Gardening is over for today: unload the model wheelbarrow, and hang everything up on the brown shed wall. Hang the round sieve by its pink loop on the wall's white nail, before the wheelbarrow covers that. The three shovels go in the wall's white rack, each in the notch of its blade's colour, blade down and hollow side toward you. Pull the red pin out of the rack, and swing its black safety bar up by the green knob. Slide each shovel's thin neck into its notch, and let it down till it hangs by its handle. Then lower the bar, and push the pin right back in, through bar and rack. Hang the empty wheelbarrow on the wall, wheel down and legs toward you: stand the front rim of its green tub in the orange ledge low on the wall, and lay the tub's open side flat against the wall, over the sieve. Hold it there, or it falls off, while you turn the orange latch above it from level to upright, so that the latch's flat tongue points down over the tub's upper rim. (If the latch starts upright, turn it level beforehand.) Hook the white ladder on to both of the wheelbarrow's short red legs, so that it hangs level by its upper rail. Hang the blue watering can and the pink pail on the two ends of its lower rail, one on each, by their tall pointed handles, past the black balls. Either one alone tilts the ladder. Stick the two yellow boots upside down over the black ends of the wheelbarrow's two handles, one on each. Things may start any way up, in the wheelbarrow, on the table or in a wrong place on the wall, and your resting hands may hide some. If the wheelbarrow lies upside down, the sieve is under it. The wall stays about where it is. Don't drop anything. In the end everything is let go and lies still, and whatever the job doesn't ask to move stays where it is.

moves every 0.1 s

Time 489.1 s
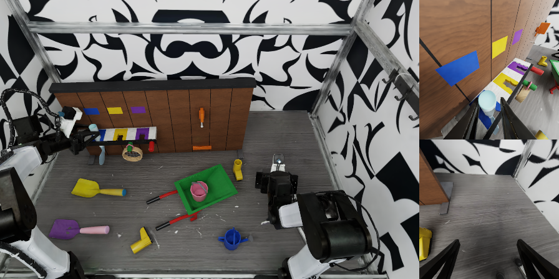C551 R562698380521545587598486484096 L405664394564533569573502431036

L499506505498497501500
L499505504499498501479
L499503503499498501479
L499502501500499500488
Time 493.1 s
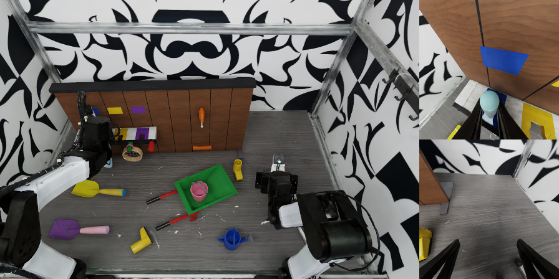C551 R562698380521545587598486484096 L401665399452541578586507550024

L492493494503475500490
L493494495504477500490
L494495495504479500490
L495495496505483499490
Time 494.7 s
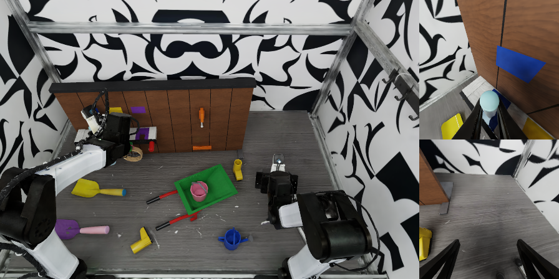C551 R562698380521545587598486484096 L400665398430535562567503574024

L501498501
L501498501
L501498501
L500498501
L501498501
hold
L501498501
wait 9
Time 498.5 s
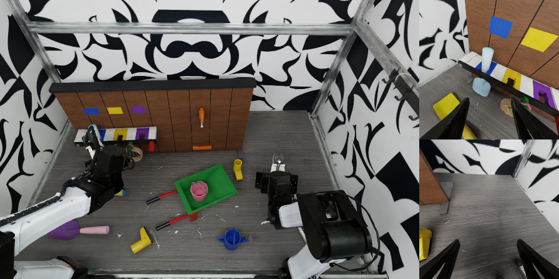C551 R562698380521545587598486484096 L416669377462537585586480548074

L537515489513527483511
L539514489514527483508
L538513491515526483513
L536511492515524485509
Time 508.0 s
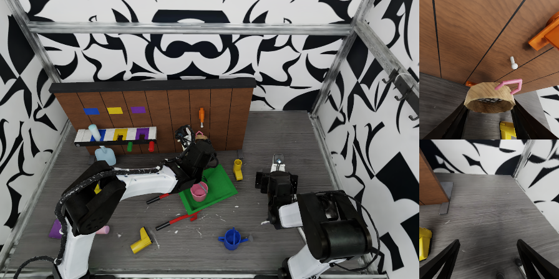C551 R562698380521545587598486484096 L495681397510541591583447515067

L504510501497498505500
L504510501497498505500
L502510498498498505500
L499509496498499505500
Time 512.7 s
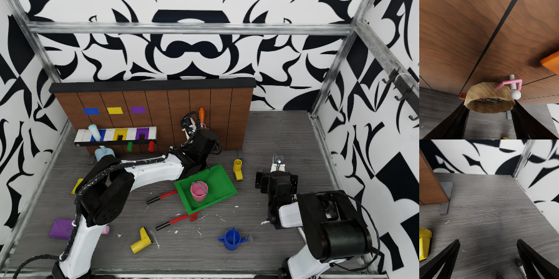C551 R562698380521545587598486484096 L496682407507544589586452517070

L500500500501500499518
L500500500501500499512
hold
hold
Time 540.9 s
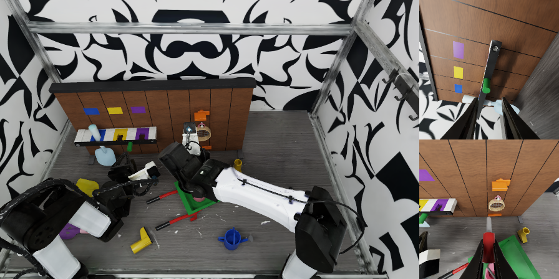C551 R485655373497551586600497506017 L432678378493500600524597502039

L496495521
L498493520501500498500
L500496517500501499489
L501500515499501499489
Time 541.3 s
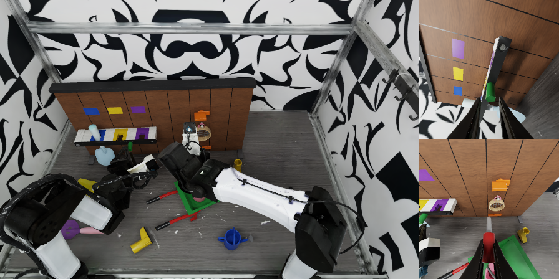C551 R485655373497551586600497506017 L431676384492498600524597504029

L501501514499501499494
L501500514
L500500513
L500499513
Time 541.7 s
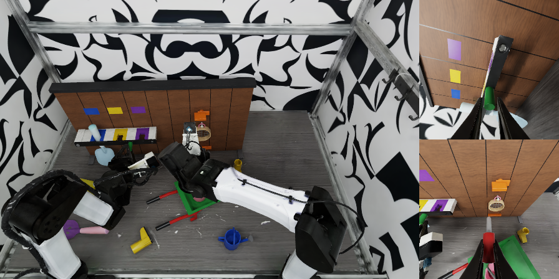C551 R485655373497551586600497505017 L430677387492499600524597503027

L500499512
L501499509499500499491
L501500506499500499491
L501500505499500499495
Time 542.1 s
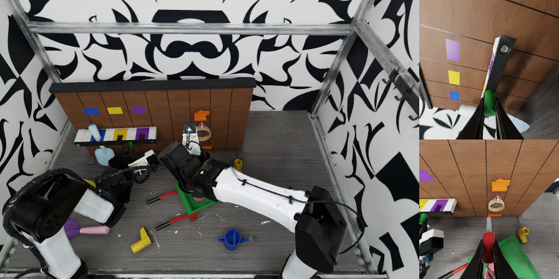C551 R485655373497551586600497505017 L430677388492499600524597503018

L501500505
L501499504
L500499504
hold
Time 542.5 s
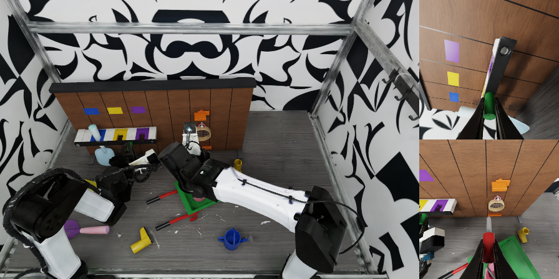C551 R485655373497551586600497505017 L431677389492499600524597503018

hold
hold
hold
hold
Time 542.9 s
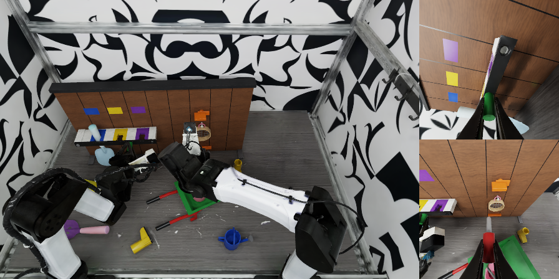C551 R485655373497551586600497505017 L431677389492500600525597502018

L499486499501501491500
L498473499502501483500
L495461498503501476500
L493453498504500472500
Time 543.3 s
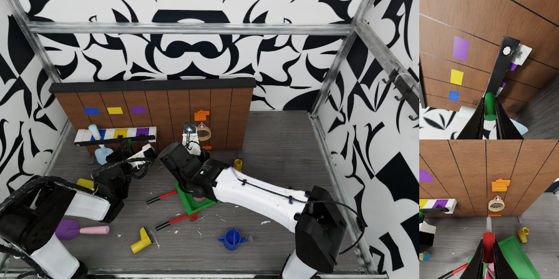C551 R485655373497551586600497505017 L430670389493501600539592502018

L489453498504500470500
L486458498502500470500
L483461498502500470500
L481463498502500470500
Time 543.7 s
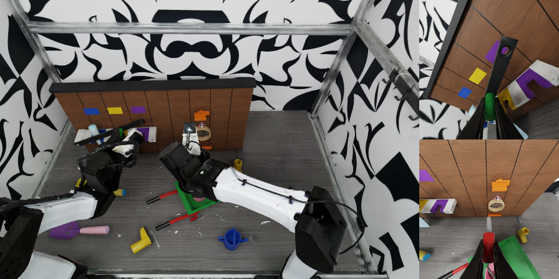C551 R485655373497551586600497505017 L427657389493499600563577505018

L478464497502500470500
L476465497502500470500
L473466496502500470500
L471468496501500470500
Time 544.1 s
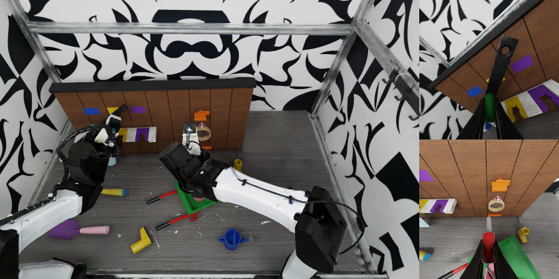C551 R485655373497551586600497505017 L420645389493499600583555506018

L469472496501501470500
L468474495501501470500
L467478495501501470500
L467481495501501470500
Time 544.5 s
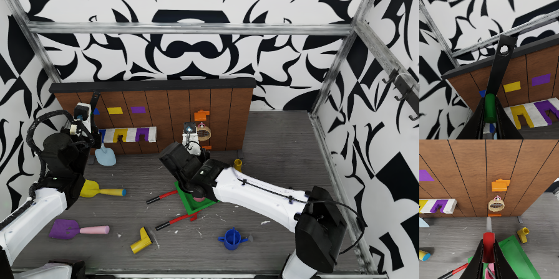C551 R485655373497551586600497505017 L409636389492499600596528508018

L466484495501502470500
L466487495501502470500
L468490494501502472500
L473493494501503474500
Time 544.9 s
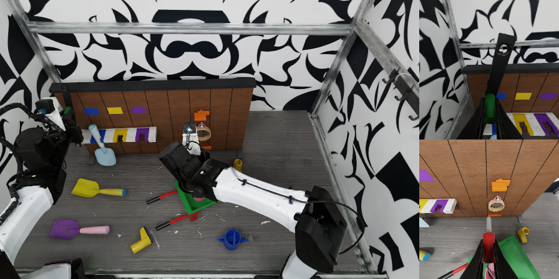C551 R485655373497551586600497505017 L396631388491500600600499509018

L481496495500503480500
L485497496500503483500
L488497497501502486500
L488497498501501488500
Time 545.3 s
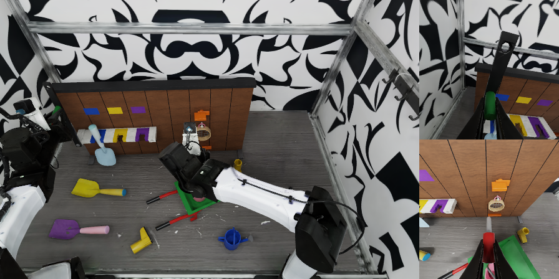C551 R485655373497551586600497505017 L390630387492501600598481508018

L492497499501501492500
L493497499501500494500
L492497499501500495500
L490497499501500495500
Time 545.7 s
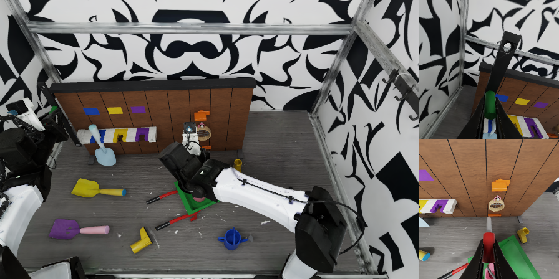C551 R485655373497551586600497505017 L388630386494501600596473506018

L488497499501499495500
L489497499501499495500
L492497500501499496500
L495497500
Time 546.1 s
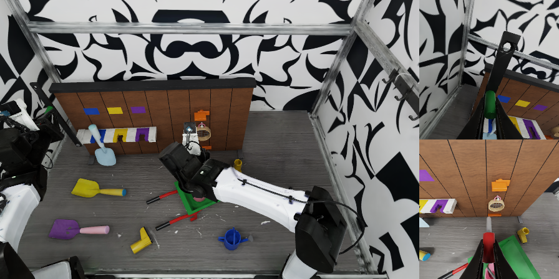C551 R485655373497551586600497505017 L385630386493501600594467507018

L497496500
L498496500
L498496500
L498496500
L498496500
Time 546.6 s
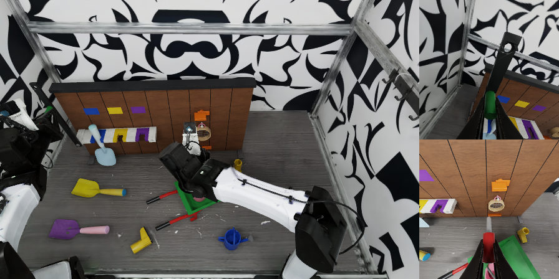C551 R485655373497551586600497505017 L385630386493501600594466507018

L498497500
L499499500
hold
hold
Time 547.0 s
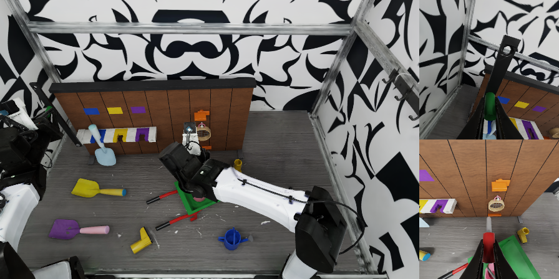C551 R485655373497551586600497505017 L385629386493501600594466506018

L499500500500500501518
L499500500500500501518
L500500500500500501510
hold
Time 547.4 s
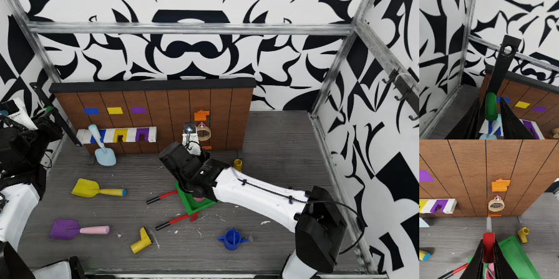C551 R485655373497551586600497505017 L384630386493501600594467507035

hold
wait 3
L501500485
L503500470
L503501469
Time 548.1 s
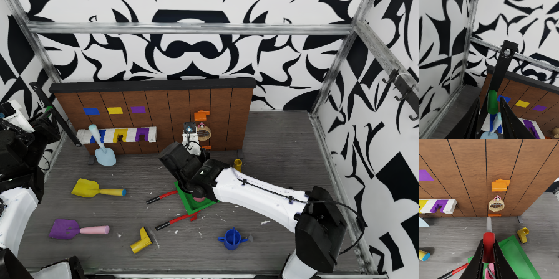C551 R485655373497551586600497505017 L383628382491499600594468508035

L508513472494502504500
L511528481487504507500
L512546486479505511500
L513554488476506513500
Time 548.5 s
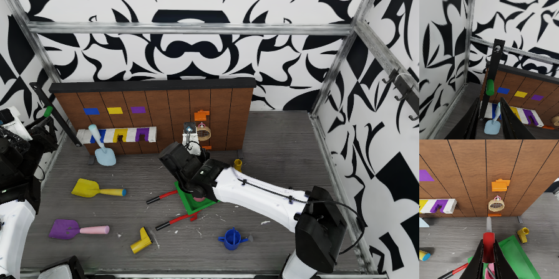C551 R485655373497551586600497505017 L385630376492505600597477509035

L515555489475507516505
L517555489474508517505
L519552488475510517500
L520549487476511518500
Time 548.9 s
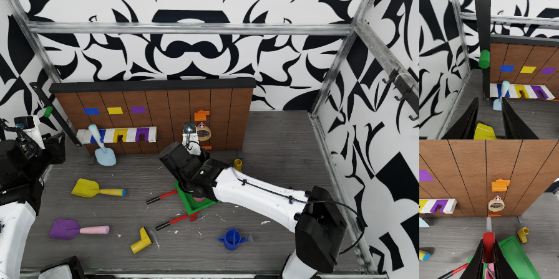C551 R485655373497551586600497505017 L389644373496527596600495506040

L518544487478511518500
L518539487479511519500
L517536488480512519500
L516534488480513519500
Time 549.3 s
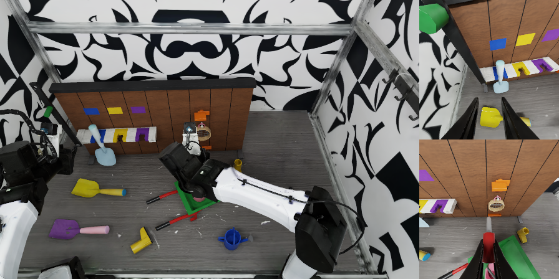C551 R485655373497551586600497505017 L395656370500545589599513493040

L515535488480513518505
L515536488480514518505
L515535487480515518500
L515533487481515518500
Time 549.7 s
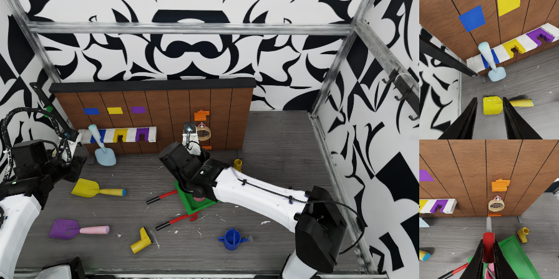C551 R485655373497551586600497505017 L399665368503561579593527475045

L514531487481516517500
L514529487481517517500
L513528487482517516500
L514528486482518516500
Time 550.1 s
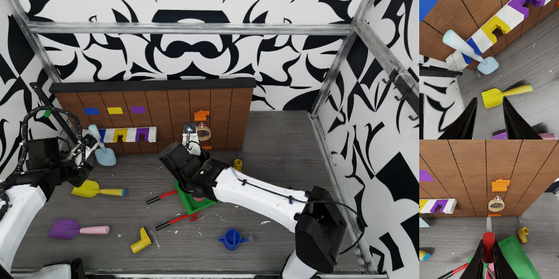C551 R485655373497551586600497505017 L404673365505574568581536454045

L514527485482518515500
L513526486482518515500
L512524486482519515500
L512523486482519514500
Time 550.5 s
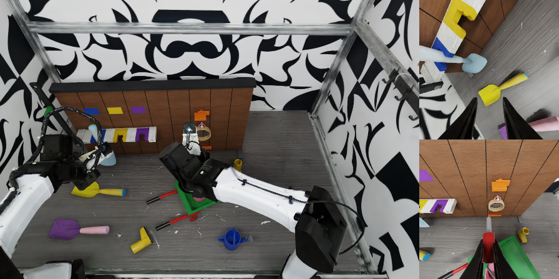C551 R485655373497551586600497505017 L408680363505584554565539434045

L511522486482520514505
L511521486482520513505
L510520485482521512500
L510519485481521512500
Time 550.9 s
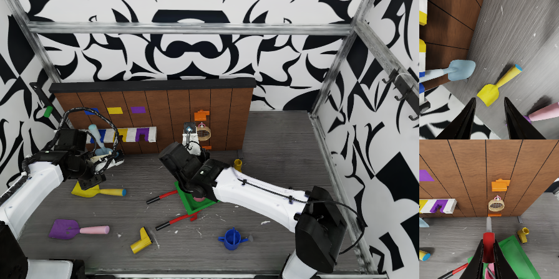C551 R485655373497551586600497505017 L411685362503591541544536418049

L509518485481521511500
L509517485481522511500
L508516484481522511500
L508515484480522511500
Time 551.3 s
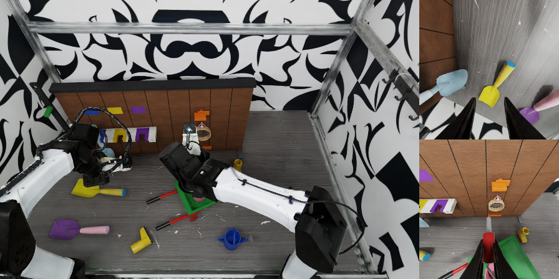C551 R485655373497551586600497505017 L413688362500596528521527406049

L508514485480523510505
L506513484479523510505
L505513483479523509500
L505512483479523509500
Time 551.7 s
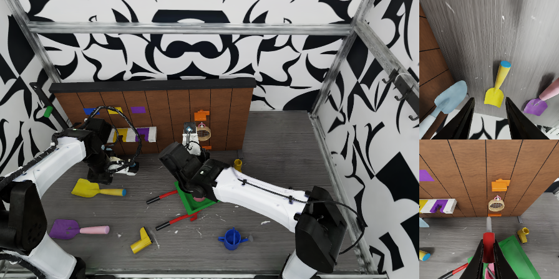C551 R485655373497551586600497505017 L415691363496599515497515401054

L503516482482517507500
L500519481486511505500
L498520479488505503500
L497520480490503502500
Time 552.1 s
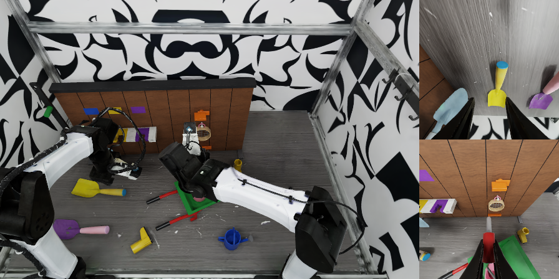C551 R485655373497551586600497505017 L416694363493599510485508401054

L498521481491502501500
L498521482491501501500
L499519484492501501500
L499519484492500501500
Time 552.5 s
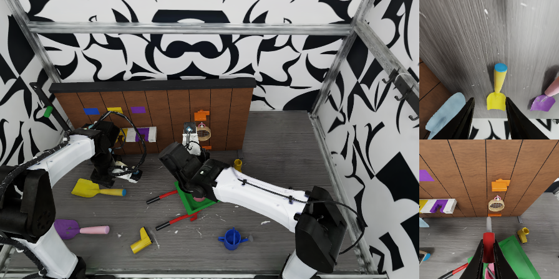C551 R485655373497551586600497505017 L415697362492599508483507402054

L499519484492500501500
L498516483492500501500
L499513483492500500500
L499511483492500500500
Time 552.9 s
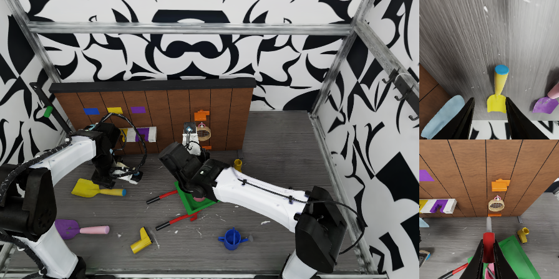C551 R485655373497551586600497505017 L415699362492599508483507402054

L499510482492500500500
L499510482492500500500
L500510482492499500500
L500509483493499500500
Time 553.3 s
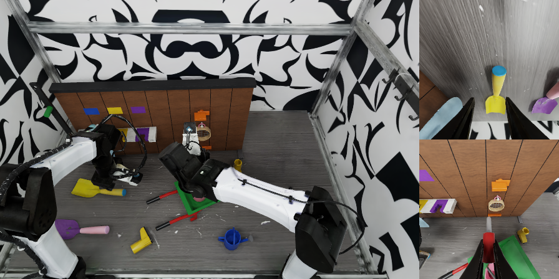C551 R485655373497551586600497505017 L415700361492599506482504402054

L500506487494499500500
L500502491496499500500
L501500495
L501500497
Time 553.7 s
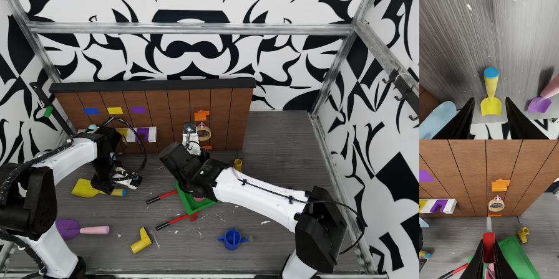C551 R485655373497551586600497505017 L415701358491600502483500402054

hold
hold
hold
L500508500502500498500
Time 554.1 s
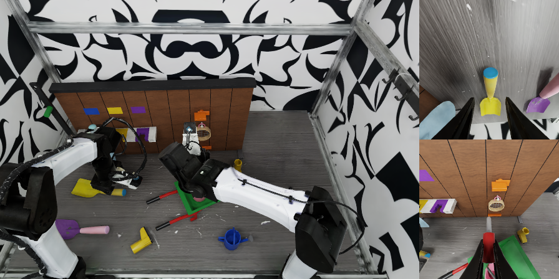C551 R485655373497551586600497505017 L415701358491600501483500401054

L498516500503500498500
L498519501505500497500
L499515507507500497500
L499510513508501498500
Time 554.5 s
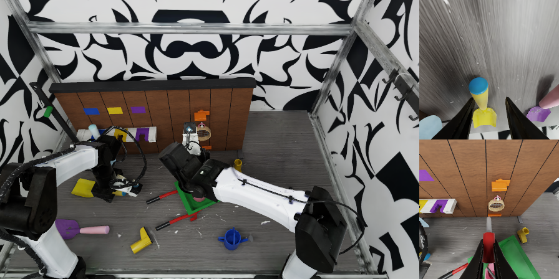C551 R485655373497551586600497505017 L414708354493600499484498401054

L500506515508501498500
L500505514507501499500
L499507512506501499500
L499508510505501499500
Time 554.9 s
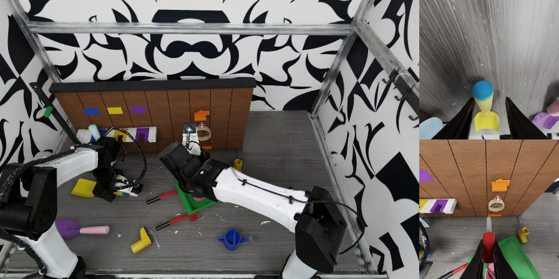C551 R485655373497551586600497505017 L414710355493600503484502401054

L499509509504501499500
L499507509503501499500
L499504509503501500500
L499501508503502500500
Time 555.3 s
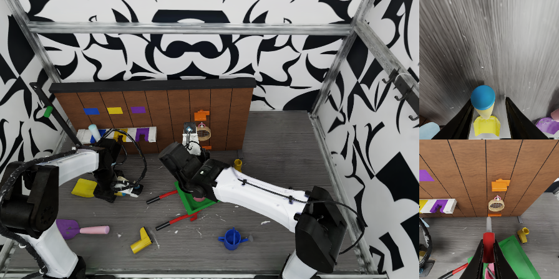C551 R485655373497551586600497505017 L414712356494600503485502401054

L499500508503502500500
L499500507503502500500
L499500507503502500500
L499500506503501500460
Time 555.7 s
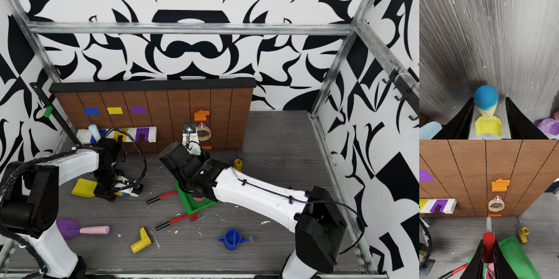C551 R485655373497551586600497505017 L414712357494600505484504401045

L499500504502501500460
L499500502501501500476
L499500501500500500490
L500500501500500500490
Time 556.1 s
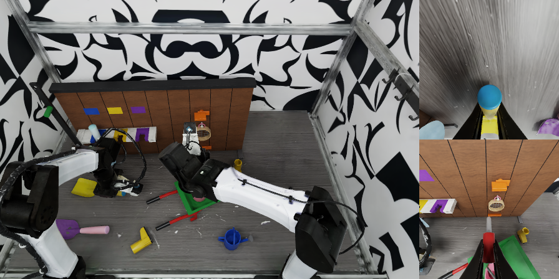C551 R485655373497551586600497505017 L414712358494600506483505402023

L500500501500500500490
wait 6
L500483500
L500466500
L501458501504496500490
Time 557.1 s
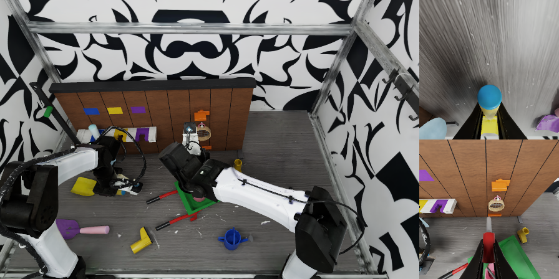C551 R485655373497551586600497505017 L414710358494600505483504402023

L501455501508493500490
L502461498513487500490
L502467498515483500490
L501473500517480499490
